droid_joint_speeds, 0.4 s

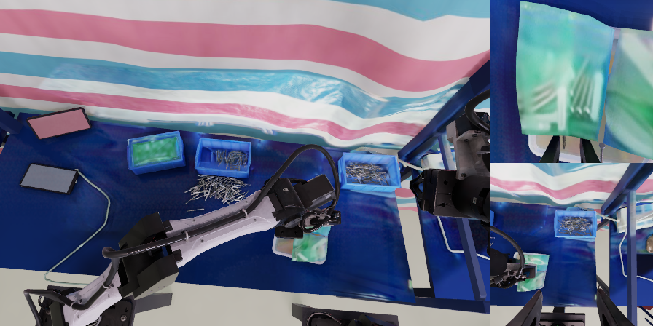R joints -13 77 99 -86 -6 -12, 268 -353 306, 47 1 -88, 2 -100 1, 51. L joints -61 143 125 -60 4 28, 253 -161 20, 5 -22 -97, -100 -2 -5, 17. Camera 88 -52 763, 40 3 -92, 8 -100 0

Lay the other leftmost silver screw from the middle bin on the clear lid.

[0.00, 0.00, 0.00, 0.00, 0.00, 0.00, 0.45, 0.00, -0.14, -0.04, 0.01, 0.01, 0.01, 0.81]
